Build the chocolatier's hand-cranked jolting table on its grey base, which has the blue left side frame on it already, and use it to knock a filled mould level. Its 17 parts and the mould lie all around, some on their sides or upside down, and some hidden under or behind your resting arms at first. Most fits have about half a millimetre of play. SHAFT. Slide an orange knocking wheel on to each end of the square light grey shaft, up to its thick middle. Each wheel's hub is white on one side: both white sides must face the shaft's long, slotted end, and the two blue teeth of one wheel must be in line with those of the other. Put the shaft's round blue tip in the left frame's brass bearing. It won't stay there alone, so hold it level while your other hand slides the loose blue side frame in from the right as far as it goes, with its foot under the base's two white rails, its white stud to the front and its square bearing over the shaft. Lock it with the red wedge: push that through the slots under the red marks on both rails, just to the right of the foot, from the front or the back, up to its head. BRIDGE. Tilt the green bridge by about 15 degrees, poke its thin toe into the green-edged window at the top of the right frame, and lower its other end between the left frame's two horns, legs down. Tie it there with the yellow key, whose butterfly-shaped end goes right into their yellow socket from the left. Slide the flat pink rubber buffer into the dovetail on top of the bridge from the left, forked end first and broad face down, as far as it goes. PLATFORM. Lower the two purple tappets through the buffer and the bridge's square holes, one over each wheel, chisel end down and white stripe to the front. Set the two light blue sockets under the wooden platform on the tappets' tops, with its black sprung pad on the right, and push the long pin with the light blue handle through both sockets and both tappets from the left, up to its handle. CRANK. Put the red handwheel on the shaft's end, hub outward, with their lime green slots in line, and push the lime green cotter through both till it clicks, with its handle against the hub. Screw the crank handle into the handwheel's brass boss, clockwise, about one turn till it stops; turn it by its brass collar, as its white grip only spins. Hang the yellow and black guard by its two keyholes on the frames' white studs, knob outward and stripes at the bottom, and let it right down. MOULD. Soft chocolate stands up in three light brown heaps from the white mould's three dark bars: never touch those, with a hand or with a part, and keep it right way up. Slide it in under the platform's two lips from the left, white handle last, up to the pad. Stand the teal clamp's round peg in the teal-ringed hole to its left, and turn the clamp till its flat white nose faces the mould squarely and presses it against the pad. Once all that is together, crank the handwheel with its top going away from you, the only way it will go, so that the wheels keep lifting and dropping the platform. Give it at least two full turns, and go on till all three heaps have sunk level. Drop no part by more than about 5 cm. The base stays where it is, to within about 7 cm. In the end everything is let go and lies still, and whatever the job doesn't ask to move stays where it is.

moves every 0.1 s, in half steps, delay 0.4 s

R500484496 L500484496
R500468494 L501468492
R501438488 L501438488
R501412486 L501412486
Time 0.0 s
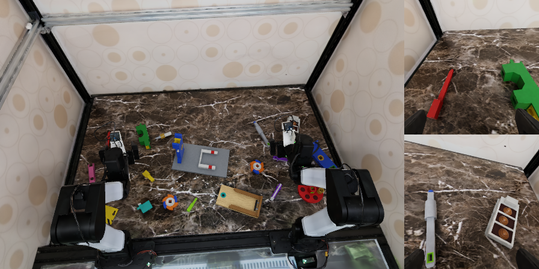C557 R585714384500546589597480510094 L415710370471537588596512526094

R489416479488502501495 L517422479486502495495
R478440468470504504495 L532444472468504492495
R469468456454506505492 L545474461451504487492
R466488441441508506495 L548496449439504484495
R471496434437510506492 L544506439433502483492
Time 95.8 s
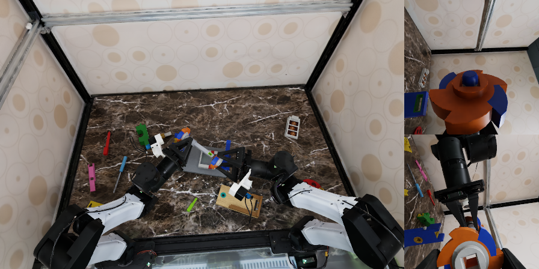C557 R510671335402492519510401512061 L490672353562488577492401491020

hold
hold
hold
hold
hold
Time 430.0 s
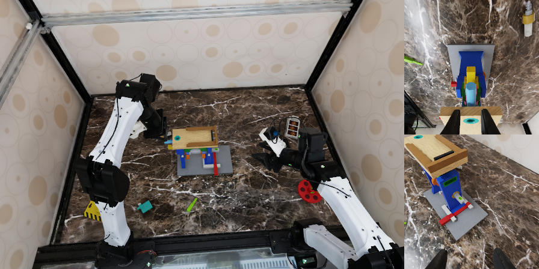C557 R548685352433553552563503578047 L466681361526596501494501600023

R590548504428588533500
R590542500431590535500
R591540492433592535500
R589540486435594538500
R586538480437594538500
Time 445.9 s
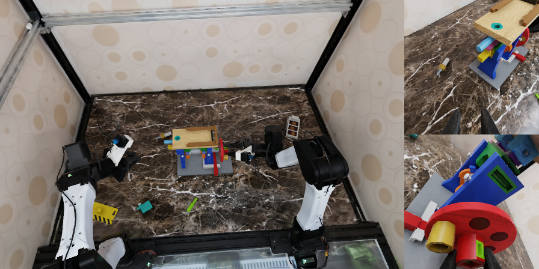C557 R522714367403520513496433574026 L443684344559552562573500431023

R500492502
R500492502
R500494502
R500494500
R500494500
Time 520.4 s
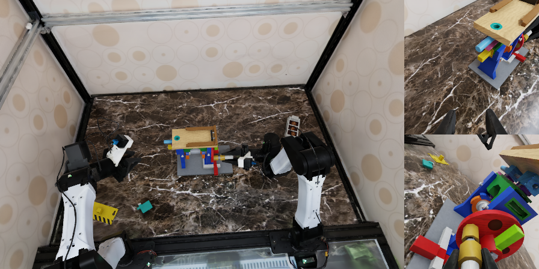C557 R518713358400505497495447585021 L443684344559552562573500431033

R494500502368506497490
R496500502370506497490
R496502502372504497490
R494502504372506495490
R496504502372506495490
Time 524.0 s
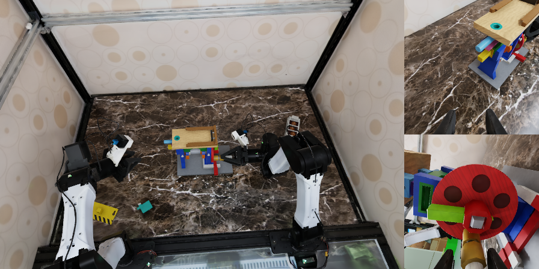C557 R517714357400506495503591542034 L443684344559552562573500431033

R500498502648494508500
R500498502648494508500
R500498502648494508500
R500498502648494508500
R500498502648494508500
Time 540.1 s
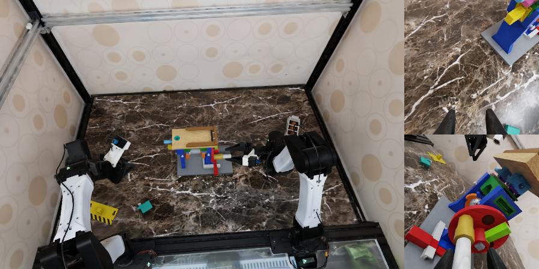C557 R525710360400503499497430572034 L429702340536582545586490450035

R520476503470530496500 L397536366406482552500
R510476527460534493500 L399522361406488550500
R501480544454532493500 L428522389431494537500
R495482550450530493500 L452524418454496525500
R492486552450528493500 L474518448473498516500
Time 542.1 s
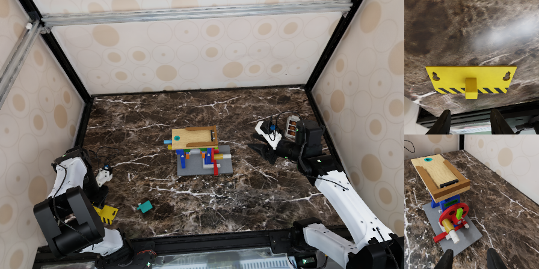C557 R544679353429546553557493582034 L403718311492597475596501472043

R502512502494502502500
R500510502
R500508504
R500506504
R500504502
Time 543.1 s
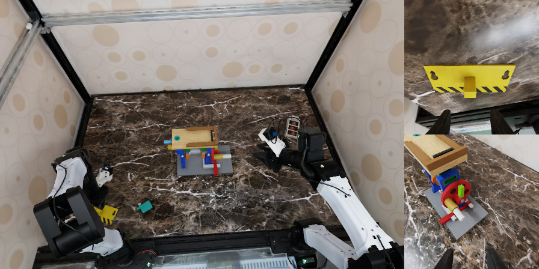C557 R547686351433554551561501579034 L403718311493596475596500472043

hold
L498520496
L497540492
L497550492
L490550497
L486542505506500502500
L485534507506502502500
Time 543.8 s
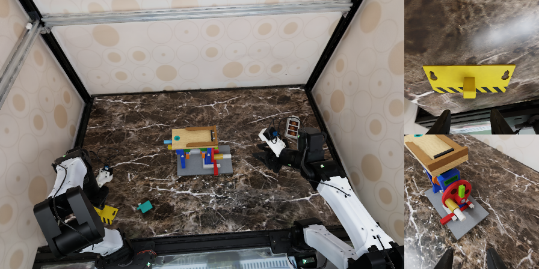C557 R547685351432554550560501580034 L404720309493596474596499472043

L487526507506502502500
L489520507
L490514505
L492510503
L492508503
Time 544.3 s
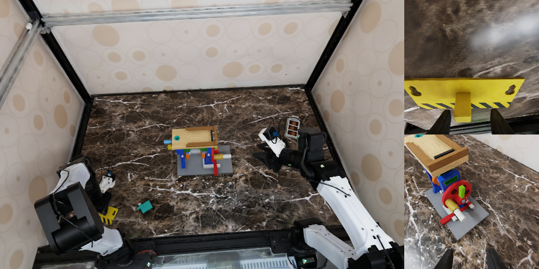C557 R547685351432553550560501580034 L404727308493596474596499473043

L494506502
L494506502
L496506500
L496504502500502500460
L498502500500500500460
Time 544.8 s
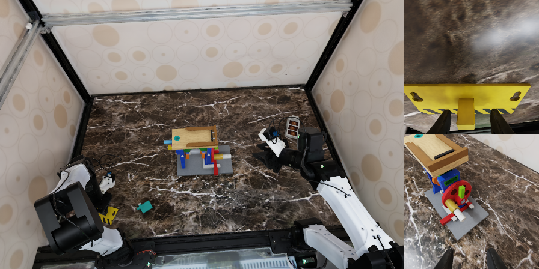C557 R547685351432553551560501580034 L403728308493597475596500473043

L498500500500500500478
L500500500500500500485
L500500500500500500485
L500500500500500500485
L500492500
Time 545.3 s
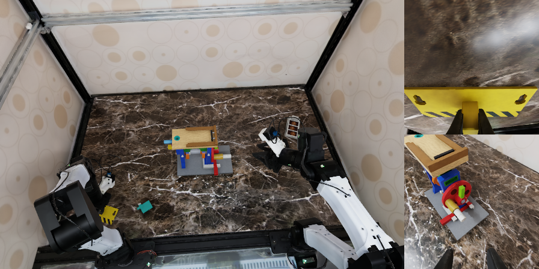C557 R547685351432553551560501580034 L402729308493597475596500472016

L500484500
L500468500
L500452500
L500438502
L500432500
L502448496
L505466492
L507478490
L504482494
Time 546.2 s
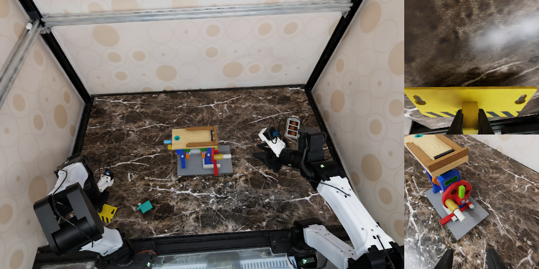C557 R547685351432553551560501580034 L402723309492597476596501472016

L502482498
L500484500
L500490502
L500496500
hold
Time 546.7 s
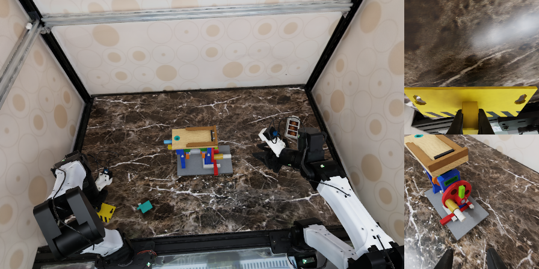C557 R547685351432553551560501580034 L402720308493596475596499472016

hold
hold
L501494520506516502490
L503488538512532505490
L511474573523556514490
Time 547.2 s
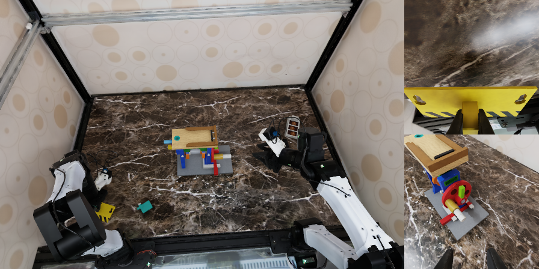C557 R547685351432553551560501580034 L403719308493597475596500472016

L519466602533576522490
L534466617551560540490
L544470621566536553490
L558474610583506548490
L563476599594482539490
L568468591607468520490
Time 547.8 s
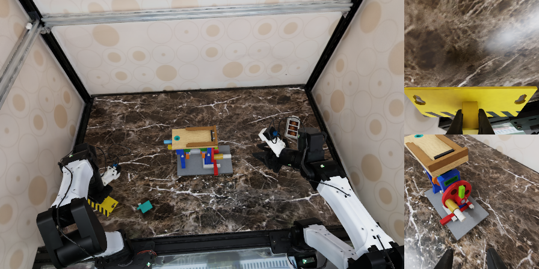C557 R547685351432553551560501580034 L407714319479597492581513443016

L574456585616464502490
L579446572620462482490
L584438560619464466490
L583436544614468450490
L584436530611470438490
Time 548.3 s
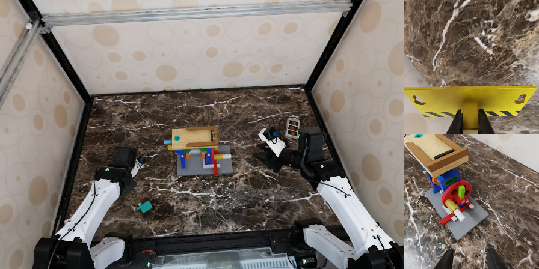C557 R547685351432553551560501580034 L424710333459582540569556455016

L589434520601474425490
L599434517594478416490
L612444526576482423490
L626458535559486434490
L634478537544490447490
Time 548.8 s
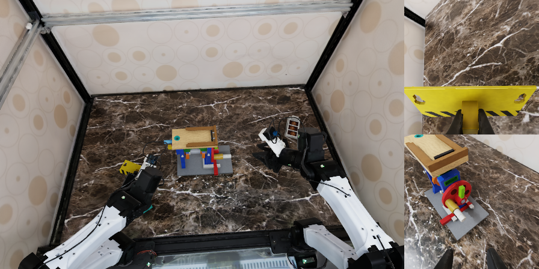C557 R547685351432553551560501580034 L443703337471554579586552496016

L642486536535494452490
L647490522536496450490
L651496513536496448490
L632510511531498454490
L607516514527496458490
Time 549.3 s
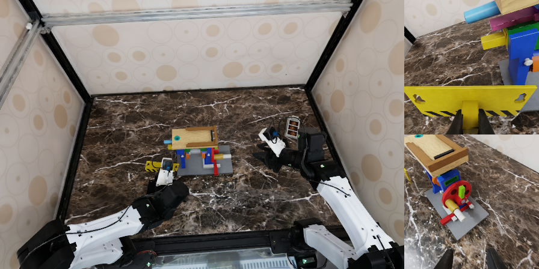C557 R547685351432553551560501580034 L468704340485539591596527504016

L562498526523494463490
L534482534520494469490
L516474529516494475490
L509478521513494483490
L507488511509496489490
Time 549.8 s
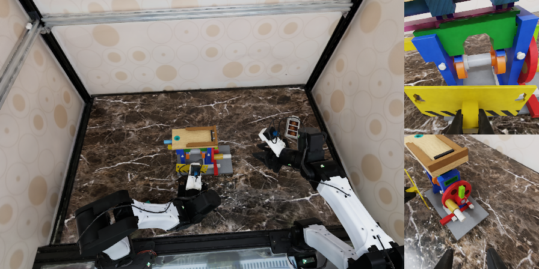C557 R547685351432553551560501580034 L491710342493532595599512503016

L508492507507498492490
L506494506506498494490
L506494506506498494490
L504496506506498494490
L502494504504498494490
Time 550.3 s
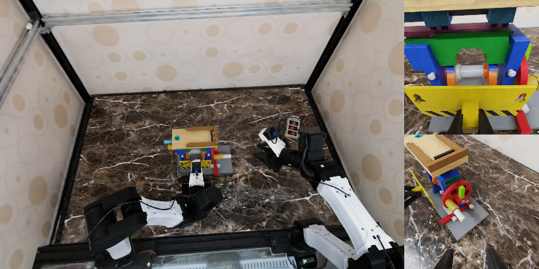C557 R547685351432553551560501580034 L493708344494528596600503505016

L500494502
L498496502
hold
hold
hold
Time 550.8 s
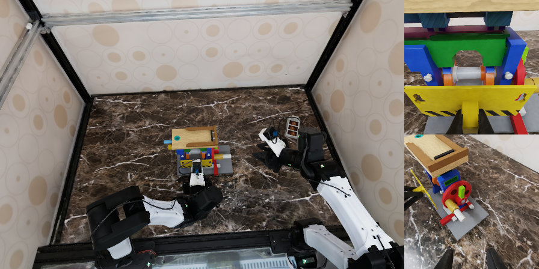C557 R547685351432553551560501580034 L494707345495526596600501505016

hold
L498502504
L497502510
L497502514
L501502514
L505504514
L509506515
L511506515498506500490
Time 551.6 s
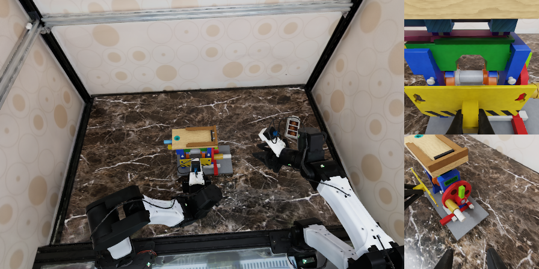C557 R547685351432553551560501580034 L493706346493525597600500508016

L513506515498506500490
L515504511498508498490
L515504509498508498490
L516502505498508498490
L514504505496506500490
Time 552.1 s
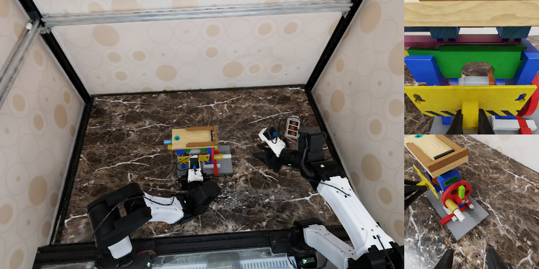C557 R547685351432553551560501580034 L491707349491524597600501509016

L514506503496506500490
L512506501496506500490
L510510499496506502490
L508510499496506502490
L508510499496506502490
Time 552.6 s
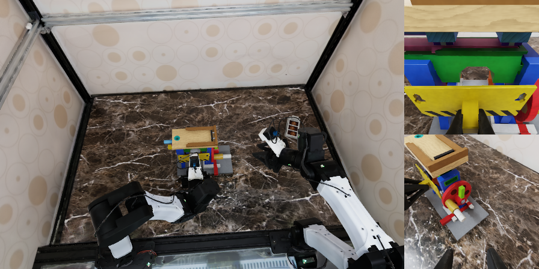C557 R547685351432553551560501580034 L492706351491524597600499509016

L506506498
L504504500
hold
hold
hold
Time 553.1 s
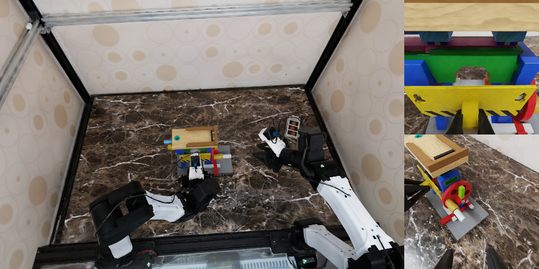C557 R547685351432553551560501580034 L493707351494525597600499507016

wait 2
L498500504
L498500506
L499500510
L501498512
L503496512
L500500500500500500490
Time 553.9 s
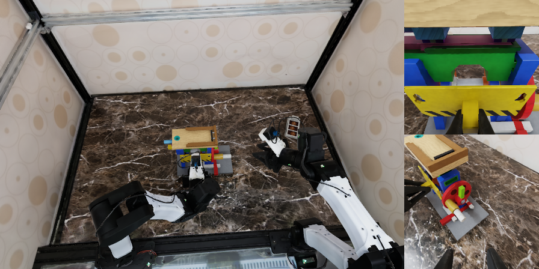C557 R547685351432553551560501580034 L493707351494526596600501506016

hold
hold
hold
L502496498
L506492496502500494490
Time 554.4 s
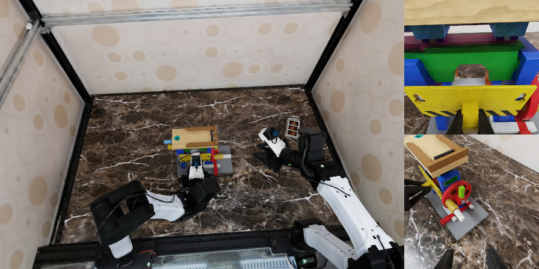C557 R547685351432553551560501580034 L493708351494526596600502506016

L506492498502500494490
L506492498502500494490
L506492500502500494490
L506492502502500494490
L506492504502500494490
L506492506502500494490
L505492508502500494490
L503492510502500494490
L503492512502500494490
L503492514502500494490
L503492514502500494490
L503492514502500494490
L500500500500500500490
hold
L498500500
hold
L500494498502500498490
L502488496502498494490
L502488496502498494490
L502488496
L502488496
L502488498
L502488502
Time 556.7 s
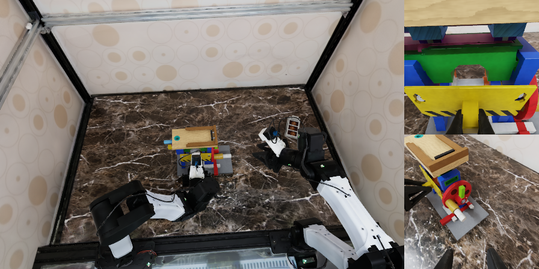C557 R547685351432553551560501580034 L493707351494526596600502506016

L502488504
L502488506
L501488510
L501488514
L501488512
L501488512
L501488512
L501488512
L501488512
L501488512
L501488512
L501488512
L499490508
L500492504
L500492500
L500492496
L498494494
L498494494
L498494494
L498494494
L498494494
L496494496
L496494496
L496494498
L496494498
